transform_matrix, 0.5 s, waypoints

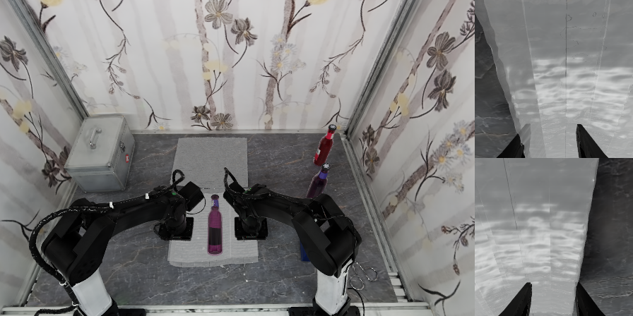R 241 -103 20, -3 -2 -100, 1 -100 2, 43. L 246 135 20, 1 6 -100, -2 -100 -6, 47. Camera -120 -48 891, 63 -1 -78, -1 -100 1
right matrix: 0.999 0.012 -0.035 0.241 0.012 -1.000 -0.020 -0.103 -0.035 0.019 -0.999 0.020; gripper: 0.043
left matrix: 1.000 -0.021 0.010 0.246 -0.021 -0.998 0.056 0.135 0.009 -0.057 -0.998 0.020; gripper: 0.047

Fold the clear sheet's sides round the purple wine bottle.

right matrix: 0.998 -0.058 -0.015 0.244 -0.058 -0.996 -0.060 -0.095 -0.011 0.061 -0.998 0.016; gripper: 0.048
left matrix: 0.997 0.081 0.005 0.240 0.081 -0.994 -0.074 0.135 -0.001 0.074 -0.997 0.014; gripper: 0.034
